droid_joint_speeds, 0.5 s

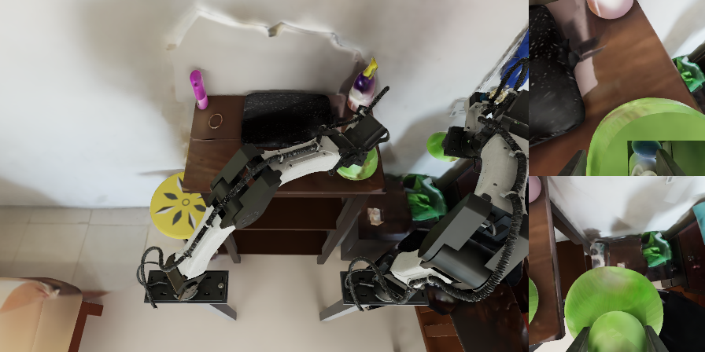R joints -35 83 70 -47 -13 -21, 317 -422 173, 54 -9 -84, -18 -98 0, 39. L joints -56 129 104 -28 -21 -25, 375 -187 81, 61 -25 -75, -39 -92 -1, 51. Camera -124 32 844, 46 2 -89, 1 -100 -2

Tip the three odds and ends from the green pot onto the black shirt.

[0.00, 0.00, 0.00, 0.00, 0.00, 0.00, 1.00, 0.00, 0.00, 0.00, 0.00, 0.00, 0.00, 0.46]
